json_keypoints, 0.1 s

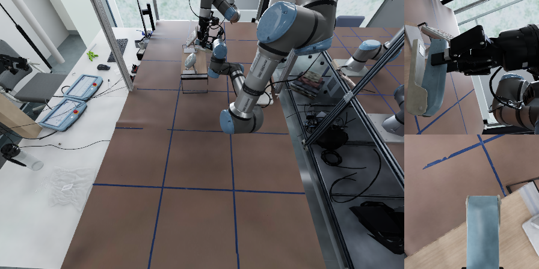R 419 -192 296, 9 18 -98, 43 88 20, 36. L 316 -97 370, 3 -95 -30, -27 -30 91, 88. Camera 371 1116 1007, 2 -56 -83, -100 -4 0
{"right": {"points": [408.0, -213.5, 413.7, 407.0, -216.5, 290.5, 431.1, -167.5, 301.8]}, "left": {"points": [312.7, 17.8, 406.6, 301.3, -112.6, 419.9, 331.0, -80.5, 321.0]}}

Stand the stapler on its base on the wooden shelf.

{"right": {"points": [428.3, -207.9, 406.7, 432.5, -200.4, 286.6, 441.4, -182.3, 289.8]}, "left": {"points": [312.7, 17.8, 406.6, 301.3, -112.6, 419.8, 330.9, -80.4, 321.0]}}
